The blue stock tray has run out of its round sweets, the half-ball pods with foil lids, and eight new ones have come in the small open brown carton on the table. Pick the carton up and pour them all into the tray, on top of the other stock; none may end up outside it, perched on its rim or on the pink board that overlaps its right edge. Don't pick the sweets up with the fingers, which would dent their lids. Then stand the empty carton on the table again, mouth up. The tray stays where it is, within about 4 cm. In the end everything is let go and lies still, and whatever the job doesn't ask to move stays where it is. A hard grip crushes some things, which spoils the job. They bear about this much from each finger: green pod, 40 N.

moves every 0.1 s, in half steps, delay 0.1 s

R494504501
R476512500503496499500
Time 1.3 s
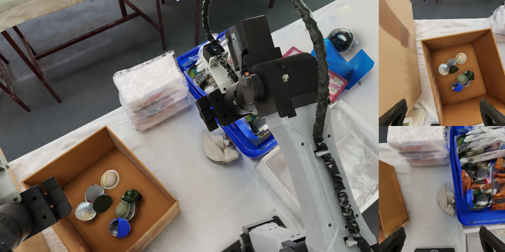C564 R521629326478590538587501548093 L435628275478588541587499549093

R448528501506492499500
R420542496507488500500
R399548491515488503500
R385548484522488508500
R378548472525490513500
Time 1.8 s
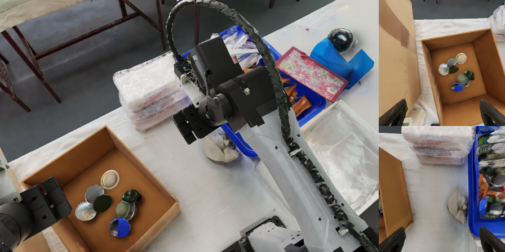C564 R505641322475591534580499561093 L435628275478588541587499549093

R375544462526492518500
R383540455526494523500
R393534450525496524500
R411526453521500526500
R429514463519504525500
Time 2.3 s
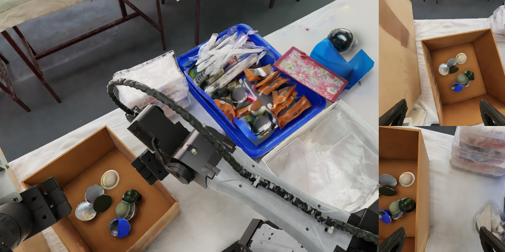C564 R484654308466587537570498571093 L435628275478588541587499549093

R452500481514506522500
R474486499512508518500
R488480511510510514500
R496482509508508510500
R498486506505506506500
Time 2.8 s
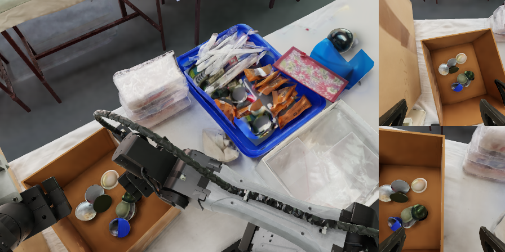C564 R477657304459582541570500571093 L435628275478588541587499549093

R501488503505504506500
R501488503504504505500
R500490500504502505500
R499494502
hold
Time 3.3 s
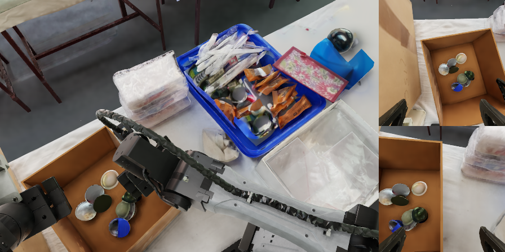C564 R477656304458580543572500570093 L435628275478588541587499549093

hold
hold
hold
R498514503498500499460
R493526507498500499460
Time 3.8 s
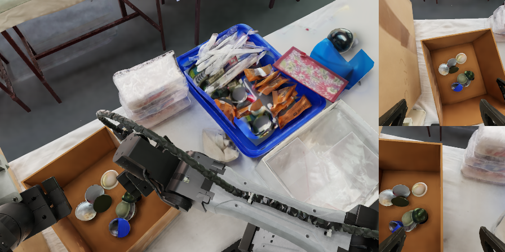C564 R476656305458579544572500569084 L435628275478588541587499549093

R489544512498500499463
R484550516500500500483
R481552516500500500491
R481534516
R483524517
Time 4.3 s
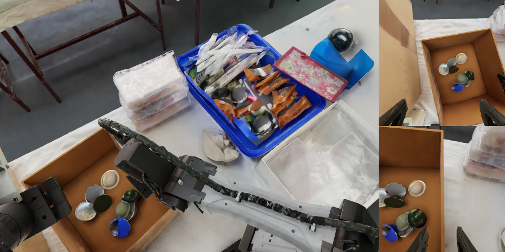C564 R475664305459580543572500569037 L435628275478588541587499549093

R484520516
R488524514
R490526510
R492526512
R494520508
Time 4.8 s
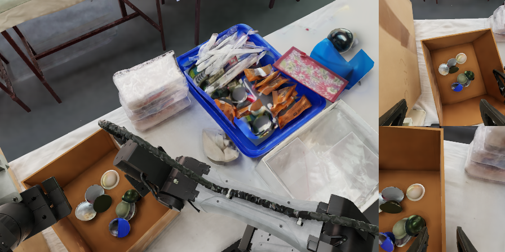C564 R473667307457579544573500569037 L435628275478588541587499549093

R494520508
R493522507
R493520507
R497518505498496496500
R498512503
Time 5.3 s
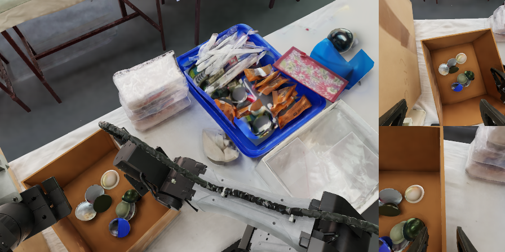C564 R472669308457579545573501568037 L435628275478588541587499549093

R498510503
R499510502498496496500
R499510502498496496500
R499508502
R499504502
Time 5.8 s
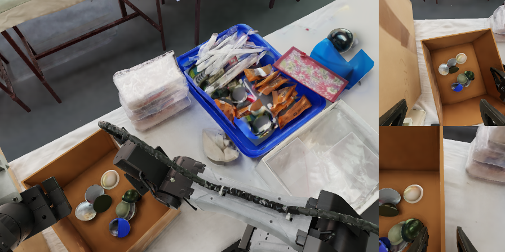C564 R472670308458579544572500569037 L435628275478588541587499549093

R498500499
hold
hold
R500498500500500500463
R499498502500500500463
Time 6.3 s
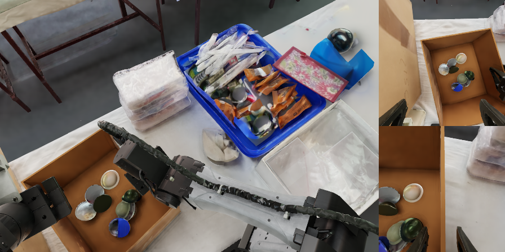C564 R472671308458580543572500570026 L435628275478588541587499549093

R500498500500500500485
R498498499500500500495
R498498499500500500495
R500498500500500500495
R507492500499496494495
R513488499497492491495
R518464503499486484495
R524446507498480482495
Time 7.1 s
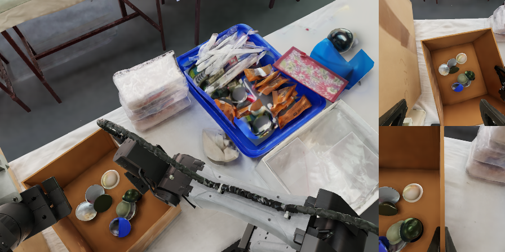C564 R473669309459581542570498571005 L435628275478588541587499549093

R525428510501478481495
R526420511503478482495
R520412506504478488495
R512406504506478492495
R501416503506484502495
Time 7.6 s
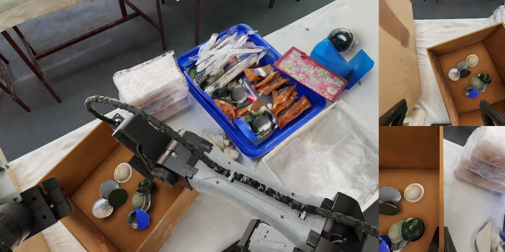C564 R478657313466585541562487578005 L435628275478588541587499549093

R491428503506490509495
R490454500502494511495
R490468500500496510495
R488474499499498512495
R486472500501500513495
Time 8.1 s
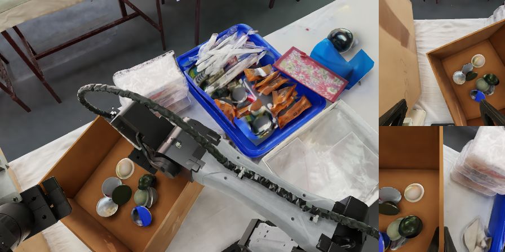C564 R479650313467585540556484581005 L435628275478588541587499549093

R483470500501500516495
R482468502501500516495
R482470502503500514495
R486476503502502511495
R492486502502502508495
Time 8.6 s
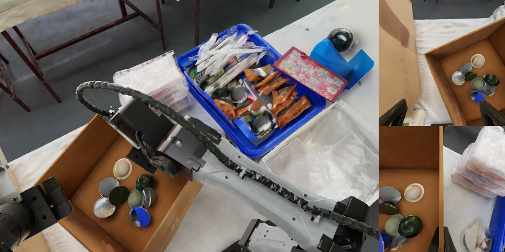C564 R478648313464584540556485582005 L435628275478588541587499549093

R494492501501502506495
R496494502
R497494501
R499496502
R500496500
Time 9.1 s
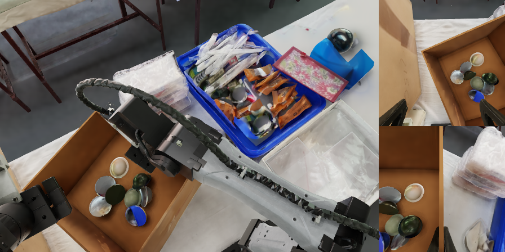C564 R477647313463584540557487581005 L435628275478588541587499549093

hold
hold
hold
hold
hold
R512496494499496494495
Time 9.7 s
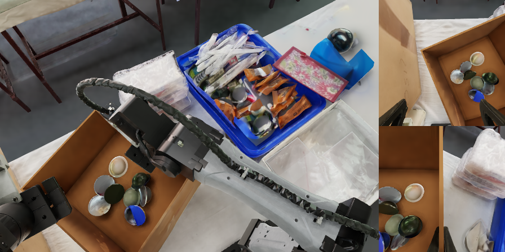C564 R477646314462583541557487581005 L435628275478588541587499549093

R524492487497492486495
R540470477498484482495
R552452470500478476495
R562442467501476474495
R566440465502474472495
R569446475504474469495
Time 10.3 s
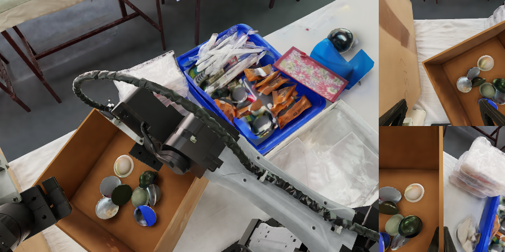C564 R482636311463584540550482584005 L435628275478588541587499549093

R569450485508474467495
R564454503516474467495
R558454518523476467495
R550458537527476465495
R542460551529478464495
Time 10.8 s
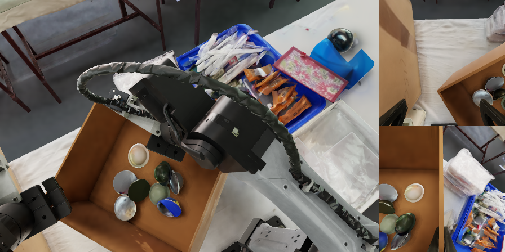C564 R491619312463581547538467586005 L435628275478588541587499549093

R537468562529478462495
R535476568530478457495
R540482569529478454495
R544480567530478453495
R549478566529480452495
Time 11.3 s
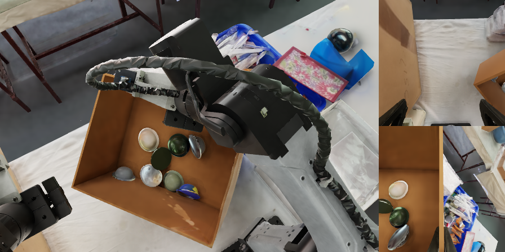C564 R499607324469573561523443579005 L435628275478588541587499549093

R549474566529480452495
R552474565527480451495
R556476563526480448495
R558478564525480447495
R558478564524480448495
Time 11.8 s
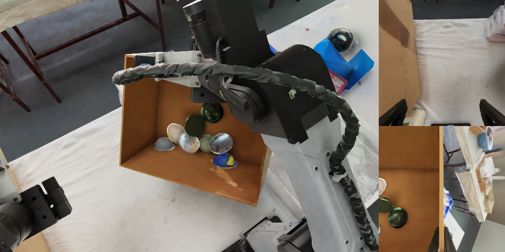C564 R509599333476567571506428569005 L435628275478588541587499549093

R558480567524480451495
R557480569524478451495
R556478570525478454495
R555474572528478456495
R552472575529478462495
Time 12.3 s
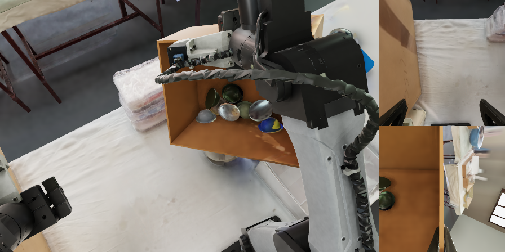C564 R522593342484559579486420558005 L435628275478588541587499549093

R554472576531478463495
R556476578533478467495
R556480578533478470495
R558478571535478473495
R558468564541476480495
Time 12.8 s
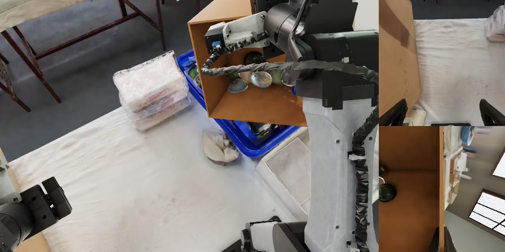C564 R536590354486549586473414544005 L435628275478588541587499549093

R559464558546474483495
R558460553549474485495
R559464545551472486495
R559464538554472486495
R559472527555470484495
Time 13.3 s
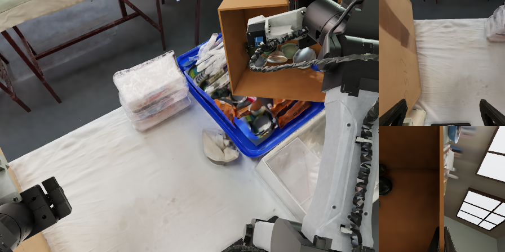C564 R554591363478532592472407525005 L435628275478588541587499549093

R559478514557470481495
R544484496556470475495
R530488482558470469495
R509488465558472465495
R496488453559472461495
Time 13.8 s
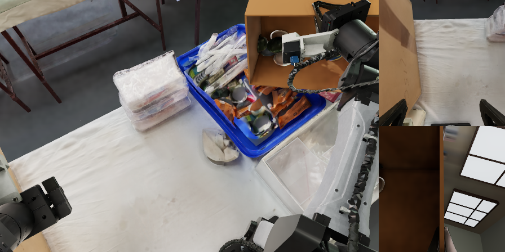C564 R567598363469515594472404506005 L435628275478588541587499549093

R480492445560476456495
R471494441559480453495
R460500438557484452495
R457502436556490451495
R456504438556496454495
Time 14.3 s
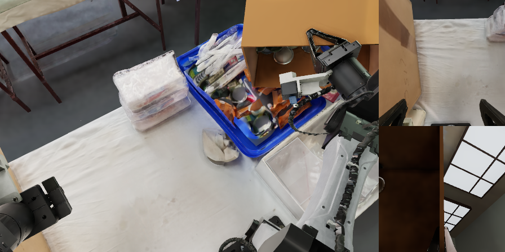C564 R562606351456496590460411477005 L435628275478588541587499549093

R457506439556500454495
R463508445556506458495
R470506452553508462495
R479500464547510467495
R488496472541512472495
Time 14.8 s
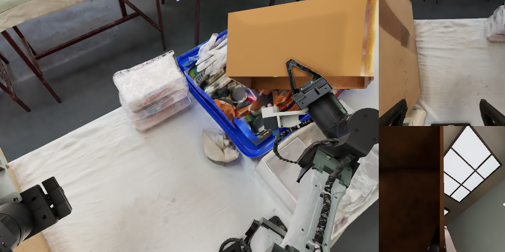C564 R554613341451486586450423459005 L435628275478588541587499549093

R492496480535514478495
R494502484529514483495
R498508492522514489495
R507514500517516493495
R513520506509516497495
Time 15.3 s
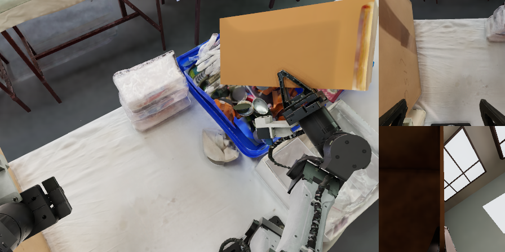C564 R549613335449478583443436448005 L435628275478588541587499549093

R516524509506516499495
R516528511503516502495
R518528513502516501495
R520524514502516501495
R521518515502516501495
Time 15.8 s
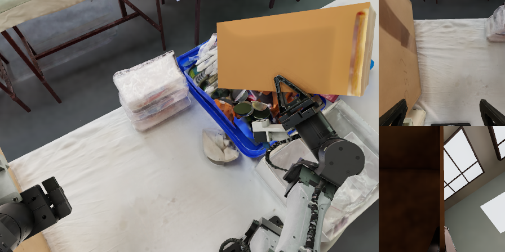C564 R548615334448477582443437447005 L435628275478588541587499549093

R521518515503516502495
R521518515502516501495
R522520518502516501495
R520516516502514501495
R517512514501512503495
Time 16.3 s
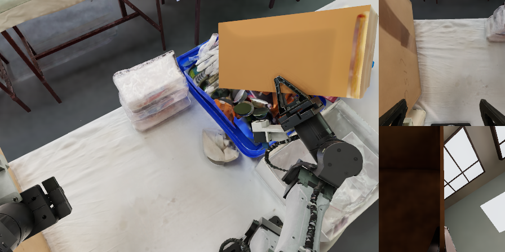C564 R549616335450476583441438447005 L435628275478588541587499549093

R513508509501508503495
R507504505
hold
hold
hold
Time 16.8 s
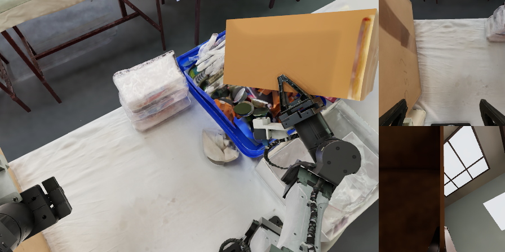C564 R551617336455475586440438451005 L435628275478588541587499549093

R497498498
R497498498
R497498498
R497498498
hold
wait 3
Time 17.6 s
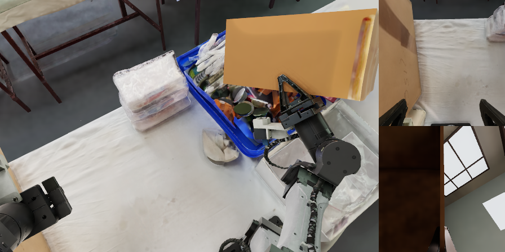C564 R551617336455475586439438450005 L435628275478588541587499549093

R501498506493502507495
R506496512489504512495
R505478513484510520495
R506454516483514525495
R501436513482518526495
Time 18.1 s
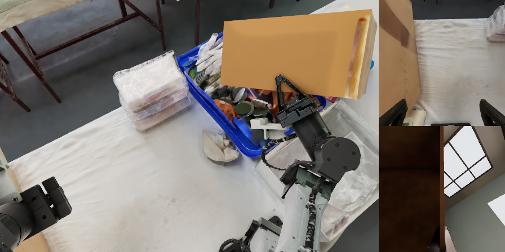C564 R550617337456478587443432454005 L435628275478588541587499549093

R499436512480520525495
R499456509473522528495
R499474509468522529495
R497486505462522530495
R493488500462522527495
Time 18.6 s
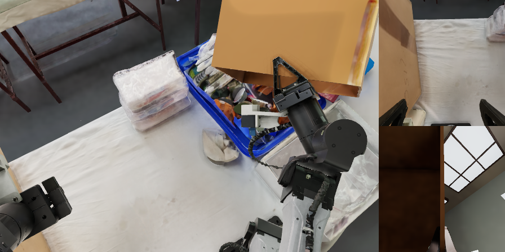C564 R545604338465482592452419466005 L435628275478588541587499549093

R490488490459522525495
R485490483459522525495
R484494474454522524495
R483500469453522526495
R481504460450520526495
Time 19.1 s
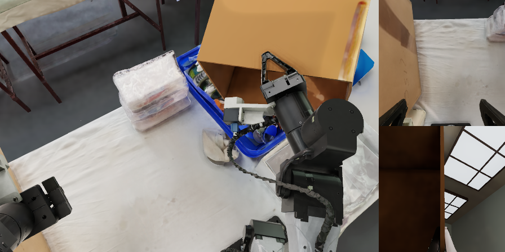C564 R538600336472497596460409486005 L435628275478588541587499549093

R479506456447518527495
R476508454446514528495
R471508453448512530495
R466520462448510532495
R462526464447508534495
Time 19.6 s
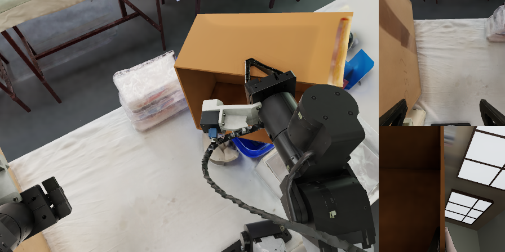C564 R528595327473517595475404510005 L435628275478588541587499549093

R455528466449508535495
R451522469452510537495
R446524470454510539495
R443526473453512540495
R442532475455514540495
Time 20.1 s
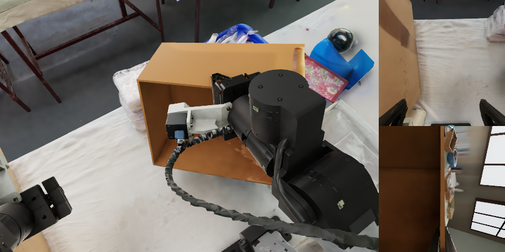C564 R512599321463539584494409540005 L435628275478588541587499549093

R439534475455514540495
R441542476457514538495
R445540477458516539495
R448540476460518540495
R445548477459518538495
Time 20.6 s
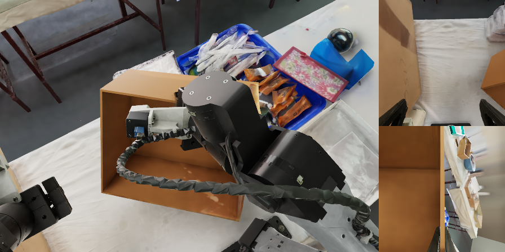C564 R498606318456551574510421560005 L435628275478588541587499549093

R444560478456520535495
R440566481456520532495
R442566482457522534495
R442564482458522536495
R446564482461524536495
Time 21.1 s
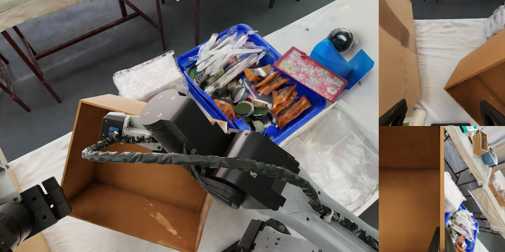C564 R485620313453561563528442577005 L435628275478588541587499549093

R447564485459526535495
R449570486460526533495
R452572491458528532495
R457578492460528530495
R461578493458530529495
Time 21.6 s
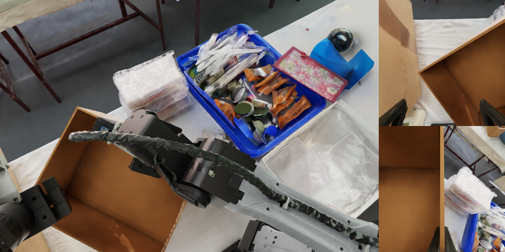C564 R478634311453567557544462581005 L435628275478588541587499549093

R464578492459528528495
R467580492460528526495
R470580491463528525495
R474582492464528524495
R478554492472520519495
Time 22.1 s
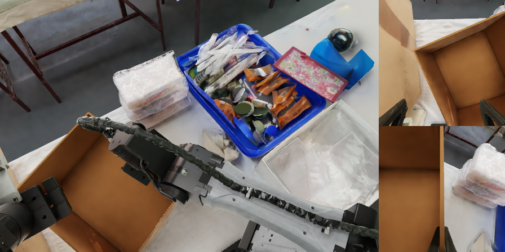C564 R473651311456574551560482578005 L435628275478588541587499549093

R483546493476518517495
R486540493479516517495
R490546493480516515495
R493538493482514509495
R496532492485512507495
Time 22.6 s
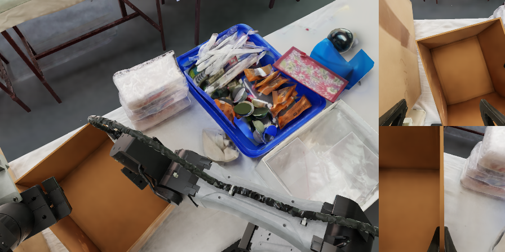C564 R472661310456576547568493573005 L435628275478588541587499549093

R497526493488510506495
R500526493488508506495
R501528491488506504495
R498524492488506504495
R501524491489506502495
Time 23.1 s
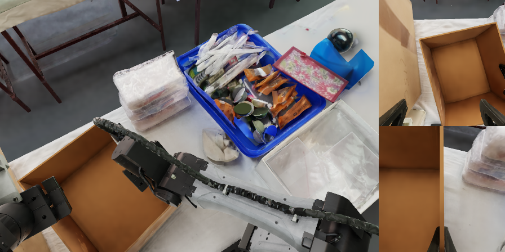C564 R472666310457577547570496571005 L435628275478588541587499549093

R504526491490506500495
R507528490490504498495
R507524490490504498495
R507522490491504499495
R507520490491502499495
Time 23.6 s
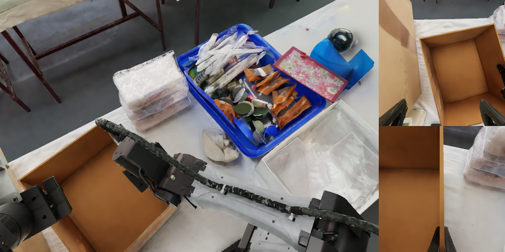C564 R472667310457578546571498570005 L435628275478588541587499549093

R507520490492502497495
R506516492492502497495
R506516492492502497495
R506516492492502497495
R506512492492502497495
